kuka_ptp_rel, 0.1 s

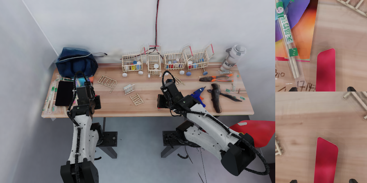R joints 35 45 29 -42 8 34, 188 -128 88, 51 18 -84, 3 -98 -19, 54. L joints 8 34 22 -41 -1 1, 194 262 75, 58 11 -81, 14 -99 -3, 53. Camera -193 18 894, 48 -1 -88, -1 -100 0

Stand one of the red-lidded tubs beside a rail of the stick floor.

R: GRIP(55.5)
L: PTP_REL {A1 0.16, A2 0.29, A3 0.07, A4 0.01, A5 0.24, A6 0.29}
L: GRIP(53.0)
